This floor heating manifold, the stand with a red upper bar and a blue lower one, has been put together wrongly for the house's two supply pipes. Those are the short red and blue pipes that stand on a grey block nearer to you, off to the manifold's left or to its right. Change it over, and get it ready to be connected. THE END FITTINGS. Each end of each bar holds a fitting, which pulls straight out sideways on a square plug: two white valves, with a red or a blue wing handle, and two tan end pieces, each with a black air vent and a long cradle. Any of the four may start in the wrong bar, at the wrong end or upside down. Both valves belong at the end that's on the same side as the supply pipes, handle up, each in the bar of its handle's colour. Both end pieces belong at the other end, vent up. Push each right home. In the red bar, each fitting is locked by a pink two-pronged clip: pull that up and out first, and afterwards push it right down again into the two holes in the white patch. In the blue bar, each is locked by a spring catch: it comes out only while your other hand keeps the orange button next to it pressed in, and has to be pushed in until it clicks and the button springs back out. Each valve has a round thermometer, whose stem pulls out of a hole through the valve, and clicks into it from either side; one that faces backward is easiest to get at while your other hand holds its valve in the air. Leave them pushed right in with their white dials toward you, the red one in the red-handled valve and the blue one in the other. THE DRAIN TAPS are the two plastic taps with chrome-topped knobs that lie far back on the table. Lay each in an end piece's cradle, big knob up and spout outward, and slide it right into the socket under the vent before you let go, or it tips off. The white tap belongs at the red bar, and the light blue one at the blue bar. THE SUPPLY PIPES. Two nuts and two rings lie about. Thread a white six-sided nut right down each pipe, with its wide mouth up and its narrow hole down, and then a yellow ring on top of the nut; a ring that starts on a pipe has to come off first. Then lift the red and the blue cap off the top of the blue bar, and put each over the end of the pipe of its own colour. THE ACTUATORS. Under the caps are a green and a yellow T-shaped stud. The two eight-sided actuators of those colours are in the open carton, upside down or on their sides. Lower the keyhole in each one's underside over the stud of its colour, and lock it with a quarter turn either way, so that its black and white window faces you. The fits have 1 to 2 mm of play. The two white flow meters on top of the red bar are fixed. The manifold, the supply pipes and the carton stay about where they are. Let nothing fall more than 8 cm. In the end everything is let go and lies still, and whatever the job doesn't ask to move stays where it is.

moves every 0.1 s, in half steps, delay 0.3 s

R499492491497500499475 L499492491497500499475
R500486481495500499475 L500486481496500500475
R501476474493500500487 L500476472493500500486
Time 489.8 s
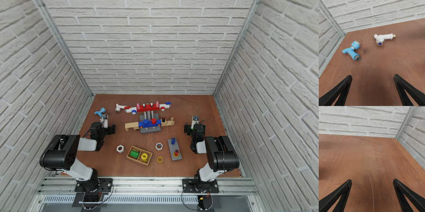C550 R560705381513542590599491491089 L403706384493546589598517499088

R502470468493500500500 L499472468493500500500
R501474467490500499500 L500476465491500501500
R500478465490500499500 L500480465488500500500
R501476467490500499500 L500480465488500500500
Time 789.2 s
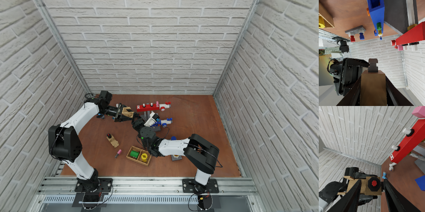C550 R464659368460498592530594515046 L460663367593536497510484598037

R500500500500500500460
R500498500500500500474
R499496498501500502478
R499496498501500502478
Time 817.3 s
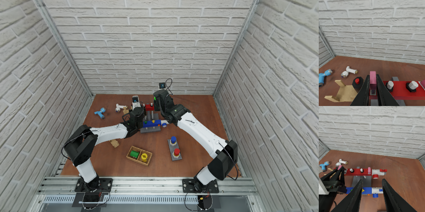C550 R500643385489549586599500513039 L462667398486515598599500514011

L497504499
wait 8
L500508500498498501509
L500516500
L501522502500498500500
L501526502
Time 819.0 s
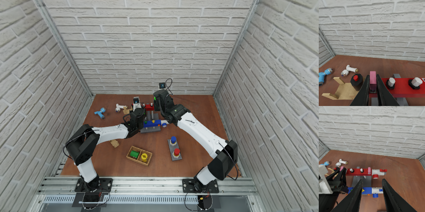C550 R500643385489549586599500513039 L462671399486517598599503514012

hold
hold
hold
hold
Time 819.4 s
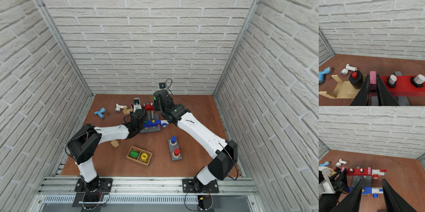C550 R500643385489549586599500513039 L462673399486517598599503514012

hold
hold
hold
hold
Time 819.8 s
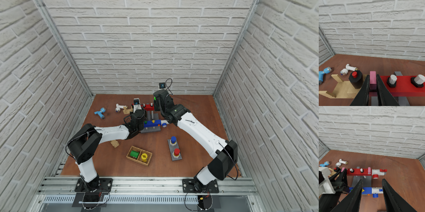C550 R500643385489549586599500513039 L462673398485516598599502515012

L500498500500502500514
L500498500500502500507
L503496501
L505492504
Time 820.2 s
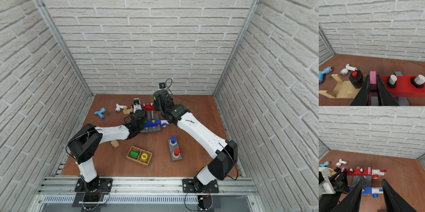C550 R500643385489549586599500513039 L462673398484515598599502516016

L505492504
L507492503
L507492503
L505492504
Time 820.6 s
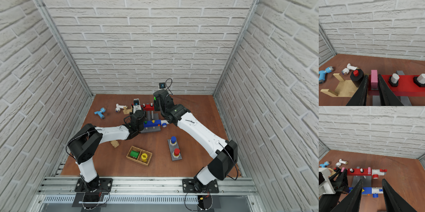C550 R500643385489549586599500513039 L461673398484516597599503516019

L504492502
L504492495
L503492486501500497500
L504490479
L504490472
L503490466
L504488460
L501486460
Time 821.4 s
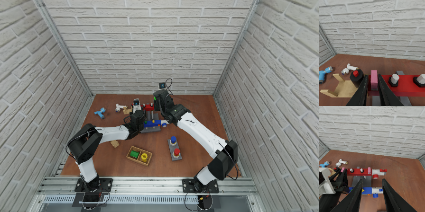C550 R500643385489549586599500513039 L461674398484516597599503515019

L500482461502494496500
L496480451504492495500
L494478440504492495500
L454518432488480491500
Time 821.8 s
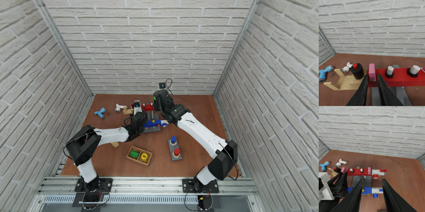C550 R500643385489549586599500513039 L463674394486517598599504513019

L415554430471466487500
L374592420456450482500
L348620407447440483500
L341622388446438484500
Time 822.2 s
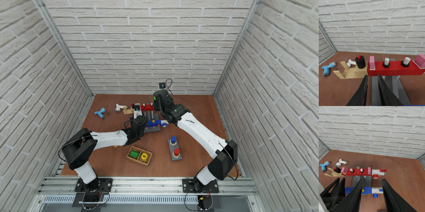C550 R500643385489549586599500513039 L461675385484523596599502516019

L346610373448440484500
L362592364449444482500
L374578361452446478500
L392570383457452475500
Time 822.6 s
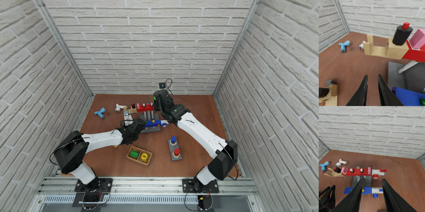C550 R500643385489549586599500513039 L441692373463549579591501541019

L409568403460458473500
L434554442472470477500
L459540471484480482500
L474524488494490490500
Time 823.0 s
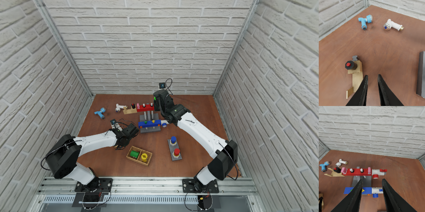C550 R500643385489549586599500513039 L425703358455570556579502561019

L479514496501494495500
L478508495502494499500
L474504492
L479500492
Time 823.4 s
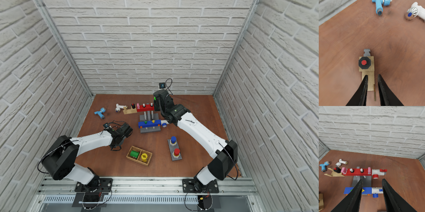C550 R500643385489549586599500513039 L419710355456577546573500568019

L485496490
L491494494
L491494494
L491494494
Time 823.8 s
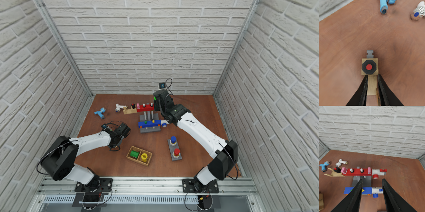C550 R500643385489549586599500513039 L417711355456578545571499570019

L491494494
L491494494
L492496495499498505500
L493498497
L493498497
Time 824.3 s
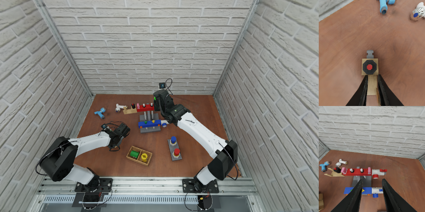C550 R500643385489549586599500513039 L417710354457578546572498570019

L497498499
hold
hold
hold
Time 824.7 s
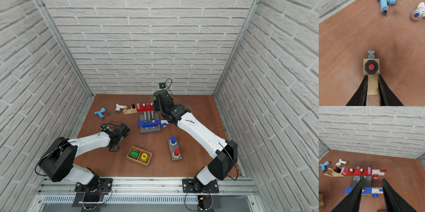C550 R500643385489549586599500513039 L416710354456577546572500570019

hold
hold
L502500503
hold
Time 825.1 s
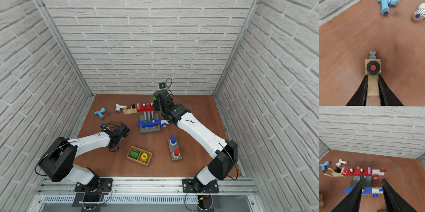C550 R500643385489549586599500513039 L415710354455577545571501570019

hold
hold
L501500502502502499539
L501500502502502499539
L501500502500502500522
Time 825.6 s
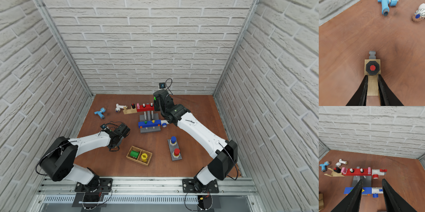C550 R500643385489549586599500513039 L416710354455577545571500571019

hold
hold
hold
hold
